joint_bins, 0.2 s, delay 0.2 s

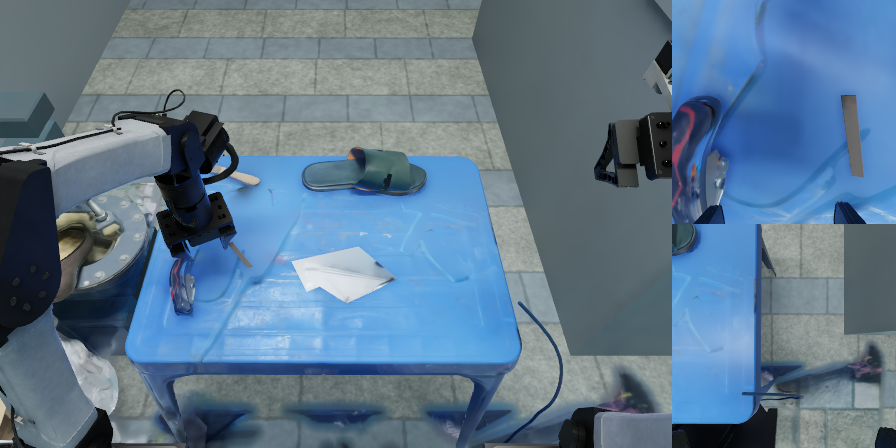R joints -12 77 98 -85 -5 -12, 272 -354 310, 44 0 -90, 1 -100 1, 92. L joints -17 108 77 -60 0 -43, 325 213 63, -1 1 -100, 44 -90 -1, 55. Camera -85 -1 692, 59 0 -81, 0 -100 0

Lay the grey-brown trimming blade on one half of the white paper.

128 128 128 128 128 128 255 126 134 136 125 129 118 152
